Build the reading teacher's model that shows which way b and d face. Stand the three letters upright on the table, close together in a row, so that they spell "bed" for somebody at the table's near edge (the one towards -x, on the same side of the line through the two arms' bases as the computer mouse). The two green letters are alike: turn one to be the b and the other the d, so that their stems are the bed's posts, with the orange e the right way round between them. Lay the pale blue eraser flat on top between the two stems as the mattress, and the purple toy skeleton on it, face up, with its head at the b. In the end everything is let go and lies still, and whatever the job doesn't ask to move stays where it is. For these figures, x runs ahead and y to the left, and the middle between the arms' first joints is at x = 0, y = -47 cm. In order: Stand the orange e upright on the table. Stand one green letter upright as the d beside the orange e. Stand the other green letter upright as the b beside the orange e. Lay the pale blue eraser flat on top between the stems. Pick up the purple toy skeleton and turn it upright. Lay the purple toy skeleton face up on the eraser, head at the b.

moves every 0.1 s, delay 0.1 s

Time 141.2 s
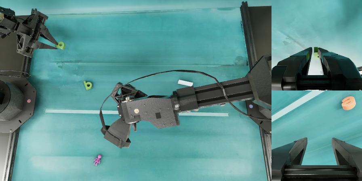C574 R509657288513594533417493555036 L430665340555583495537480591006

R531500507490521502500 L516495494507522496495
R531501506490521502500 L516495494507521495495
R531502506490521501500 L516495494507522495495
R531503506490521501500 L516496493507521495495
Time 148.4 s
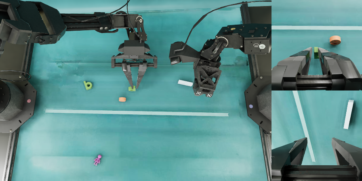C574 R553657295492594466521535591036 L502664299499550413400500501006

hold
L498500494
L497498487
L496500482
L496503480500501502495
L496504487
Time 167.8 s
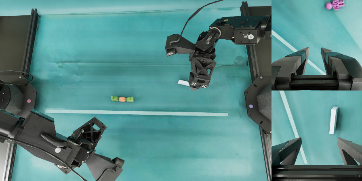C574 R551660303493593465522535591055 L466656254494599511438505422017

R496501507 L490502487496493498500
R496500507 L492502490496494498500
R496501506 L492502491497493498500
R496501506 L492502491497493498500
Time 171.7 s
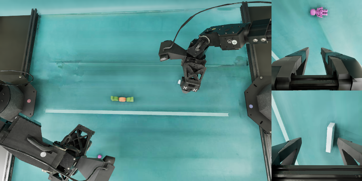C574 R547669302490594466522535591055 L462658246499600500455500411017

R501501499
hold
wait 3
R500499498500500500480
R500499496500500500480
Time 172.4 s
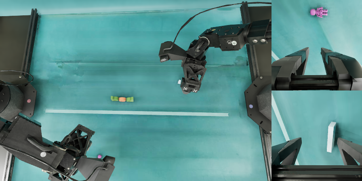C574 R547669302491594466523535591051 L462658246499600500455500411017

R500498495500500500489
R499497495
R499497498507500499500
R499498501514500498500
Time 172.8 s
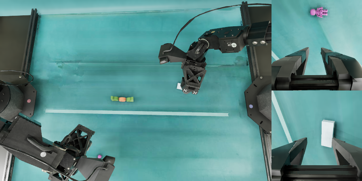C574 R548669300492594466524535591036 L462658246499600500455500411017

R500498503518499497500
R500499504520498497500
R500499506520498497500
R499499507520497497500
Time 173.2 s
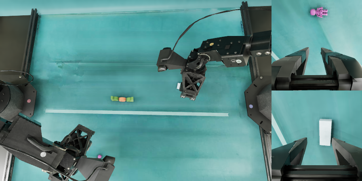C574 R548670300497599486527514595036 L462658246499600500455500411017

R499501505513497499500
R498503504507497501500
R499506504503499501500
R499508503
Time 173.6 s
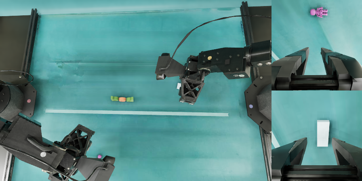C574 R548671301500600499525501597036 L462658246499600500455500411017

R499506503
R500506502
R500507502
R500504502
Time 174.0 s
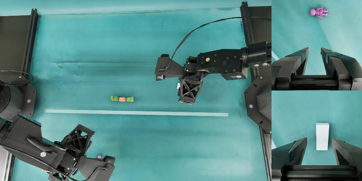C574 R548673301500600500525500597036 L462658246499600500455500411017

R500502502
R500500502
R500500502
R500500502
R500500502
hold
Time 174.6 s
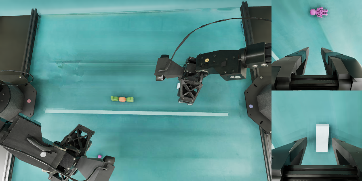C574 R548674301500600500525500597036 L462658246499600500455500411017

hold
hold
R500500500500500500477
R500500500500500500477
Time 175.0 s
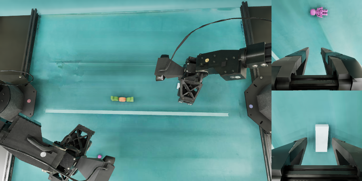C574 R548674301500600500525500597031 L462658246499600500455500411017

R500500500500500500488
R500500500500500500494
R500500500500500500494
R500500500500500500494
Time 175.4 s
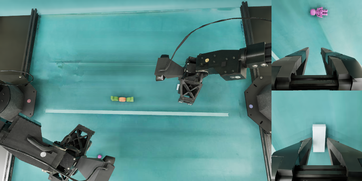C574 R548674301500600500525500597019 L462658246499600500455500411017

R500500500500500500504
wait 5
R497485501500500501500
R494469502500500503500
R480466500500498503500
R465470499501496503500
R467480499501495502500
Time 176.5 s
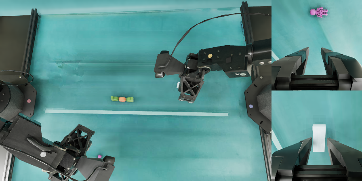C574 R545667302499600500524500597019 L462658246499600500455500411017

R466486497500494501500
R461487496500494500500
R462487496500495501500
R460489495500494501500
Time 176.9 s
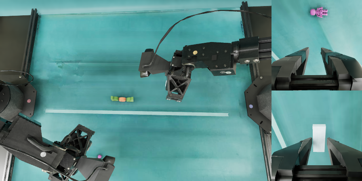C574 R534662301499600501520500598019 L462658246499600500455500411017

R457490495500494501500
R458491495500494501500
R457492495500494501500
R455493495500493502500
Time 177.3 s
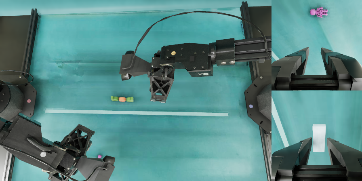C574 R521661300501600500515500599019 L462658246499600500455500411017

R457494495500493502500
R469494495500495502500
R473494496500496502500
R474495497500496502500
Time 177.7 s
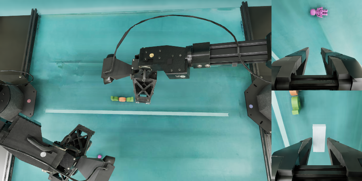C574 R510661300501600500509499600019 L462658246499600500455500411017

R475496496500496502500
R479496496500496502500
R481494496500496502500
R483493496500496502500
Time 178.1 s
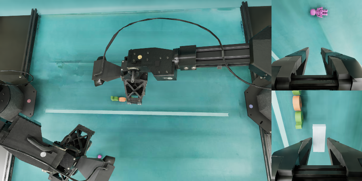C574 R504663299502600500506499600019 L462658246499600500455500411017

R485493496500497502500
R486493497500497503500
R486493496500497503500
R486492496500497503500
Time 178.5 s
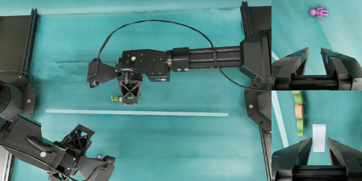C574 R500664299502600500504499600019 L462658246499600500455500411017

R488491497500498503500
R491491497500498502500
R493491497
R494490497500498503500
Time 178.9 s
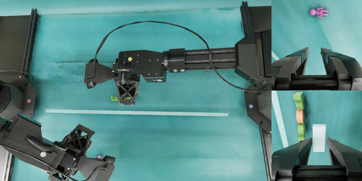C574 R499664299502600500504500600019 L462658246499600500455500411017

R494490497500498503500
R494490497500498503500
R494490497500499503500
R496492499
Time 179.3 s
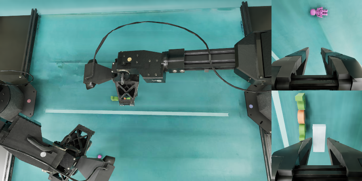C574 R498664298501600500503500600019 L462658246499600500455500411017

R498494499
R498494500
R498495500
R499498500
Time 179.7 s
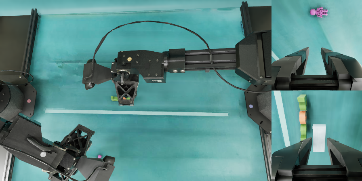C574 R497662298500600500502500600019 L462658246499600500455500411017

hold
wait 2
R495501493
R490502486500499500500
R487505482
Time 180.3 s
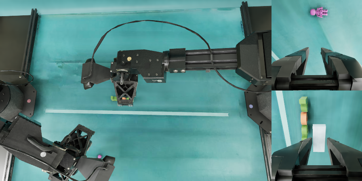C574 R496661297498600501502499600019 L462658246499600500455500411017

R489512482500499497500
R493512487500499497500
R498515493500500497500
R502518499500501497500
